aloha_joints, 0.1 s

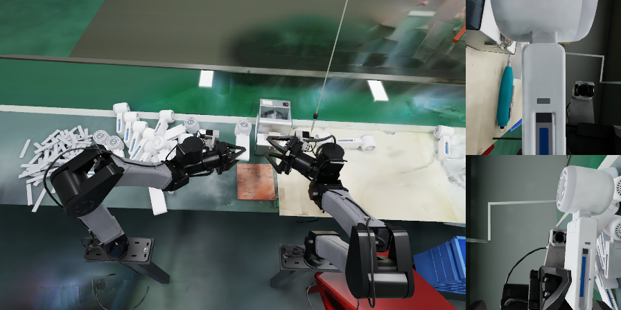R joints 2 62 20 36 -56 87, 278 -154 215, 52 86 -4, -5 -2 -100, 76. L joints -48 96 41 45 16 -90, 284 -68 171, 43 -89 -17, 11 -13 98, 21. Camera -173 -40 851, 55 0 -84, 4 -100 2
[-0.841, 1.672, 0.724, 0.788, 0.275, -1.579, 0.23, 0.034, 1.081, 0.355, 0.633, -0.986, 1.512, 0.82]

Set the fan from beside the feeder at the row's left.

[-0.846, 1.623, 0.710, 0.855, 0.295, -1.586, 0.00, 0.047, 1.063, 0.348, 0.693, -0.982, 1.541, 0.83]
